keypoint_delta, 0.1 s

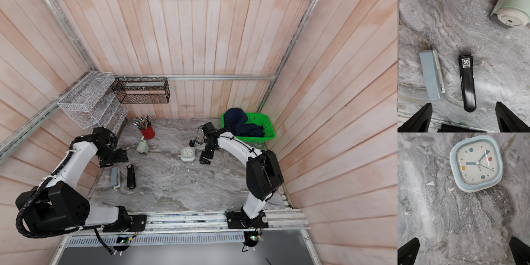R 31 687 374, -33 94 8, 23 -1 97, 106. L -439 652 306, -3 99 13, 96 0 28, 75. Camera 799, 0 78 62, 100 0 0

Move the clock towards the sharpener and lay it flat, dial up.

done
